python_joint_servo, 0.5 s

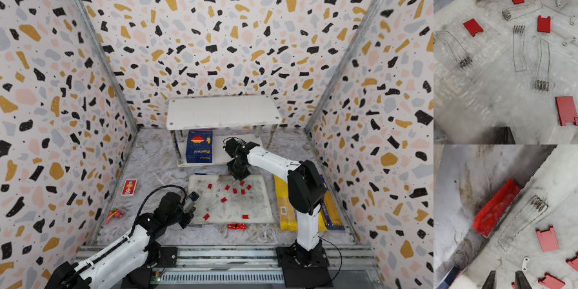R joints 37 116 91 -57 1 91, 339 -51 83, 15 8 -99, -80 -58 -17, 18. L joints -32 43 10 -13 11 12, 180 148 59, 48 -55 -69, -75 -66 0, 0. Camera -127 57 864, 65 -2 -76, -1 -100 1
right.servo_j([0.645, 2.019, 1.596, -0.987, 0.026, 1.589])
right.gripper.move(0.018)
left.servo_j([-0.565, 0.753, 0.180, -0.218, 0.198, 0.203])
left.gripper.move(0.000)

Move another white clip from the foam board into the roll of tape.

right.servo_j([0.634, 2.032, 1.611, -1.051, -0.061, 1.660])
right.gripper.move(0.019)
left.servo_j([-0.566, 0.760, 0.178, -0.221, 0.193, 0.203])
